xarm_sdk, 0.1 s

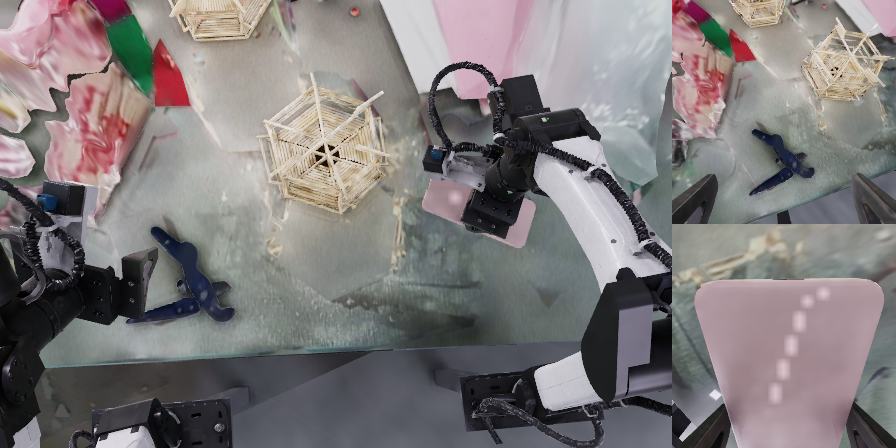R 293 -228 84, -6 13 -99, 89 -44 -11, 79. L 231 254 288, 59 -27 -76, -31 -95 10, 94. Camera 97 9 948, 21 -2 -98, -9 -100 0
right.set_servo_cartesian([293.4, -227.8, 83.9, -173.7, -5.0, 62.9])
right.set_gripper_position(712)
left.set_servo_cartesian([231.3, 253.7, 288.2, 172.7, -39.9, -13.3])
left.set_gripper_position(850)

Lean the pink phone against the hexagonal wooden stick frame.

right.set_servo_cartesian([282.4, -184.9, 133.4, -163.8, -9.1, 38.8])
right.set_gripper_position(338)
left.set_servo_cartesian([224.1, 222.8, 295.4, 170.4, -48.1, -20.7])
